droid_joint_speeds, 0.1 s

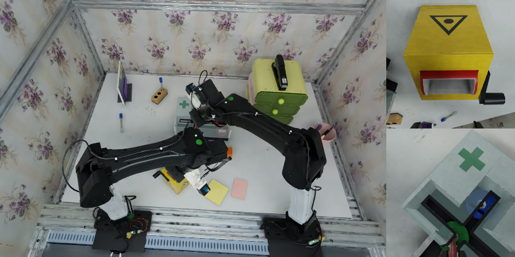R joints 45 113 99 -40 3 5, 369 58 171, 46 39 -80, 64 -77 0, 6. L joints -65 91 79 -87 -20 64, 152 112 158, 25 28 -93, -75 66 0, 40. Camera -157 49 885, 54 2 -84, 5 -100 1

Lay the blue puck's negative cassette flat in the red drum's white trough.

[0.00, 0.00, 0.00, 0.00, 0.00, 0.00, 1.00, 0.12, -0.19, -0.05, 0.22, 0.10, -0.39, 0.52]
